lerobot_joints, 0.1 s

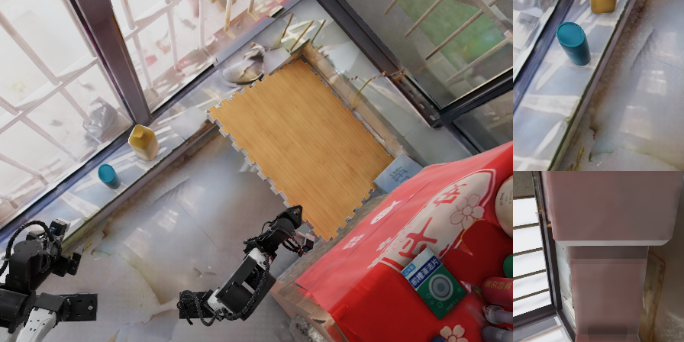R joints -41 101 27 45 5 94, 298 -506 290, 60 -63 -49, -33 37 -87, 12. L joints -15 47 63 -67 6 7, 199 161 500, 57 -26 -78, -41 -91 0, 93. Camera 166 -190 1747, 17 -12 -98, -1 -99 12
{"right_j1.pos": -41.1, "right_j2.pos": 101.4, "right_j3.pos": 26.8, "right_j4.pos": 45.2, "right_j5.pos": 4.7, "right_j6.pos": 93.7, "right_grip.pos": 13, "left_j1.pos": -14.8, "left_j2.pos": 47.1, "left_j3.pos": 62.8, "left_j4.pos": -67.3, "left_j5.pos": 5.9, "left_j6.pos": 7.3, "left_grip.pos": 99}

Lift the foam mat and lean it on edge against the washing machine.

{"right_j1.pos": -38.9, "right_j2.pos": 97.9, "right_j3.pos": 24.8, "right_j4.pos": 45.2, "right_j5.pos": 7.7, "right_j6.pos": 90.0, "right_grip.pos": 0, "left_j1.pos": -14.8, "left_j2.pos": 47.1, "left_j3.pos": 62.8, "left_j4.pos": -67.3, "left_j5.pos": 5.9, "left_j6.pos": 7.3, "left_grip.pos": 100}
